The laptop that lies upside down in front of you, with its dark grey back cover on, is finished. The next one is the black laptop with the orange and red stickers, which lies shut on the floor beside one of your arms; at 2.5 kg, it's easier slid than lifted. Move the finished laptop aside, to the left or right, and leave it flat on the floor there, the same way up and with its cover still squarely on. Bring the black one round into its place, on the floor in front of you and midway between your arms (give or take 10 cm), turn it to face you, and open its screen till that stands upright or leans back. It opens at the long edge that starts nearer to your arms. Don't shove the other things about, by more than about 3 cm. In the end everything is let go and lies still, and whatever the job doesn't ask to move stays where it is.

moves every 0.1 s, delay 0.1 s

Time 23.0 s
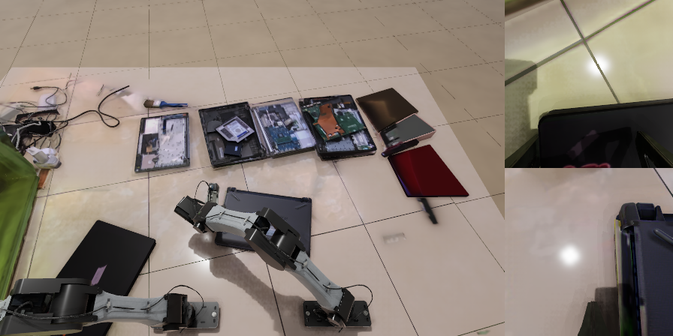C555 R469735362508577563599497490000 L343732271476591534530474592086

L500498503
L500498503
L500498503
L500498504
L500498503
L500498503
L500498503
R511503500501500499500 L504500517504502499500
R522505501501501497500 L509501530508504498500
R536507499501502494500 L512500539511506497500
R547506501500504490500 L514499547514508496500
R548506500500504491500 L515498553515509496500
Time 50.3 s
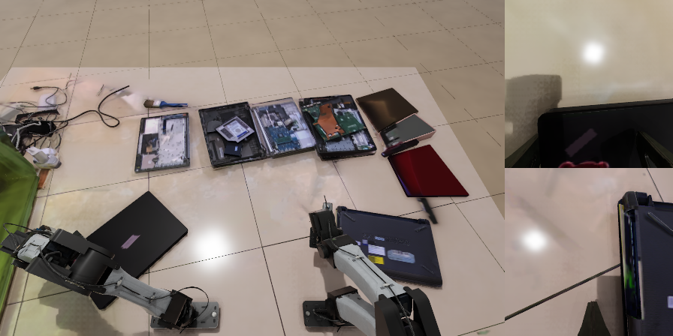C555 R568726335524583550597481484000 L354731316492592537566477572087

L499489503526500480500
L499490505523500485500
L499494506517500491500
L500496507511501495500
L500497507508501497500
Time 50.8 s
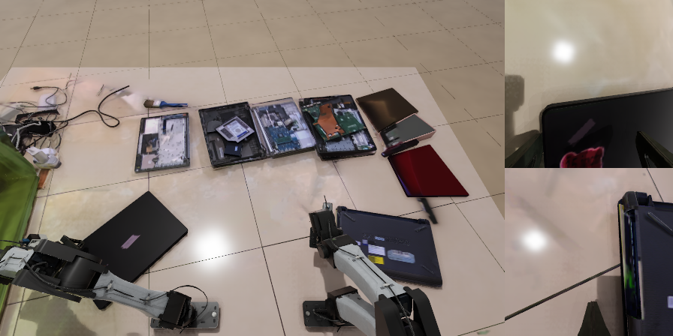C555 R568726335524583550597481484000 L354729315505584554559454566086

L500497507507501497500
L500498508507501497500
L500498508507501497500
L500498508507501497500
L500498507507501497500
L500498507507501497500
L500498507507501497500
L500498508507501497500
L500498508507501497500
L500498508507501497500
L500498508507501497500
L510495516510502495500
L519493525513503493500
L525491532516505491500
L531489538519506489500
L535489543518507488500
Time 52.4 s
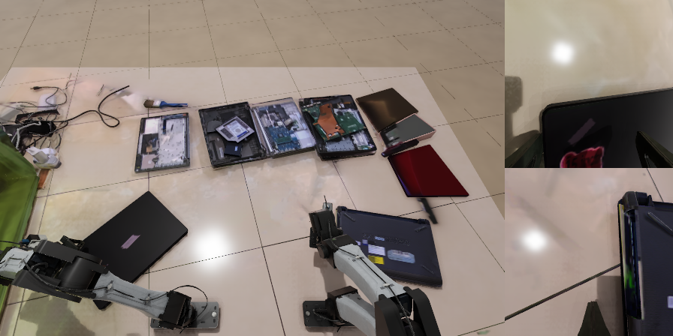C555 R568726335524583550597481484000 L354729315504584554559454566086

L538489547518508488500
L541490551517509488500
L545492555516511488500
L552494562514513488500
L551493561516513487500
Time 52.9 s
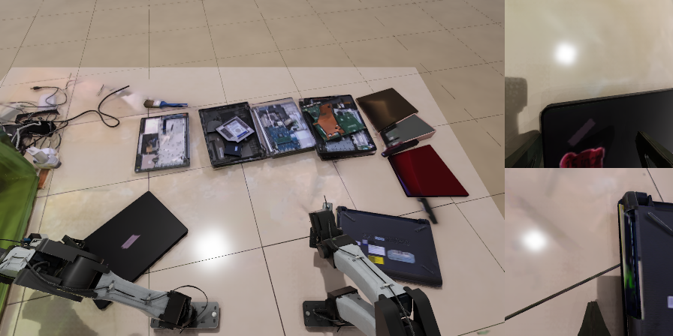C555 R568726335524583550597481484000 L354729315502585553561457567087

L500500500500500500500
L500500500500500500500
L503499503503500498500
L503499503503500498500
L512495515508502495500
L521491527513504493500
L528487537517506491500
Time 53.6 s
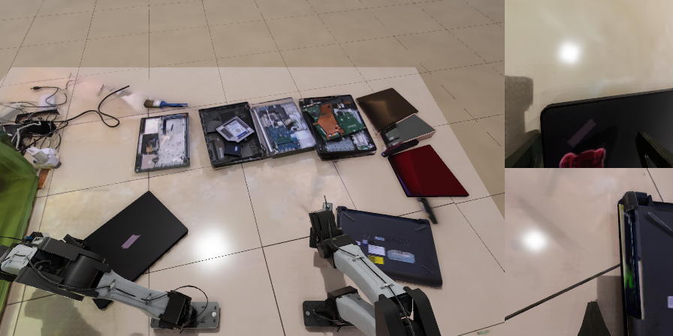C555 R568726335524583550597481484000 L354730315501586550562460567087

L533481544522507487500
L537475550528508483500
L539476553527509483500
L541477554526509484500
L539483552520510488500
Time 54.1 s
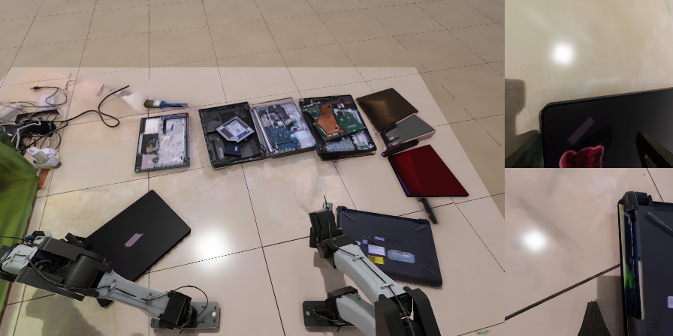C555 R568726335524583550597481484000 L358728319506583556562453563087

L539487551517510490500
L545489555514512490500
L553491561513514490500
L551491560515513489500
L548488556518512487500
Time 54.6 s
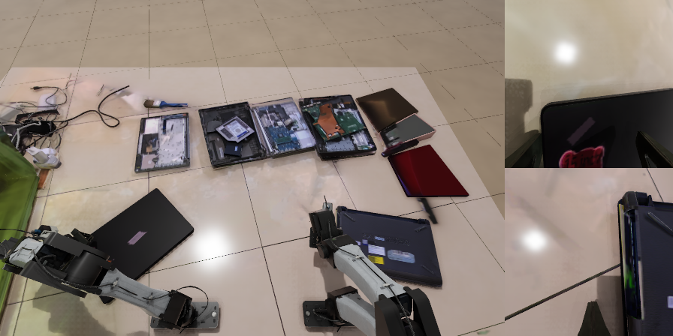C555 R568726335524583550597481484000 L360729323504586551566460563087

L552488557518512485500
L557489559516513486500
L554489556516512486500
L551487553518512485500
L500500500500500500500
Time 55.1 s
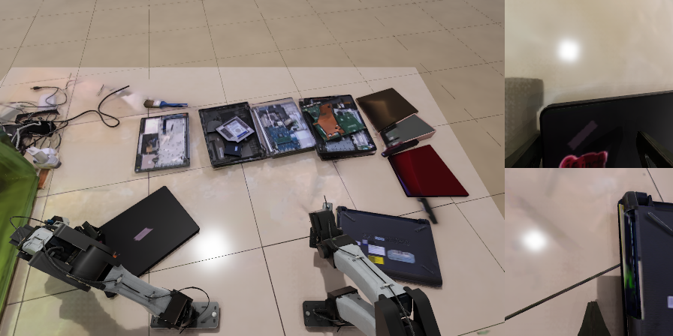C555 R568726335524583550597481484000 L363731327504588548570463561087

L500500500
L502500502
L503500502
L503500501502501497500
L504499498506502491500
L503496493512503483500
L501491489519502476500
L497488488525499475500
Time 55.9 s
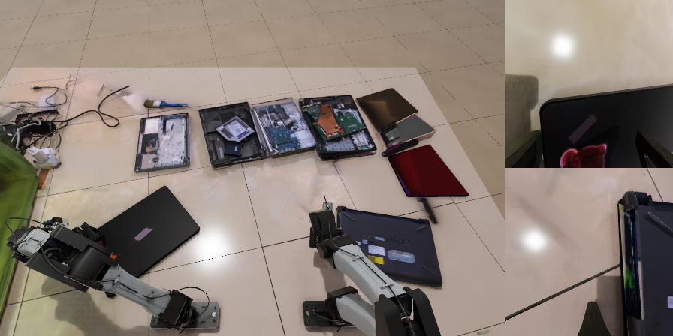C555 R568726335524583550597481484000 L365729325517583552565450558086

L492486490526497479500
L490488494522496487500
L490492498515497495500
L492494500509499499500
L492496500505500501500
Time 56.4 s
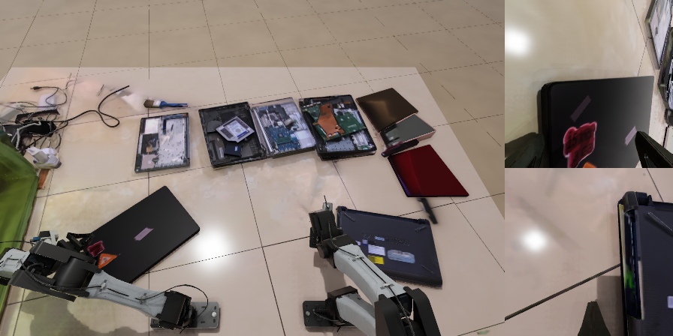C555 R568726335524583550597481484000 L365727322530566569550427547086

L492496501504500501500
L492496501504499501500
L492496501504499501500
L493496501504499501500
L493496501504500502500
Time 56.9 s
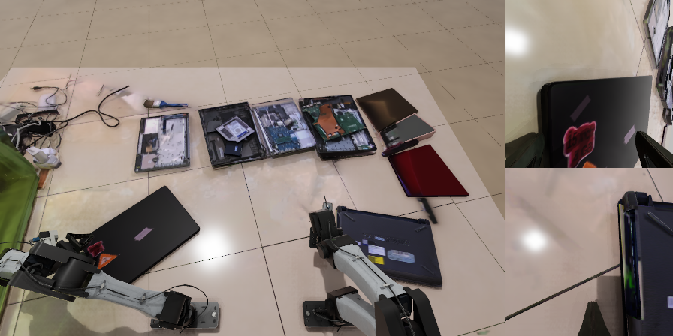C555 R568726335524583550597481484000 L364727322531565570549426547086

L493496501503500502500
L493497501503500503500
L494497501503500503500
L494497501502500503500
L494497501502500503500
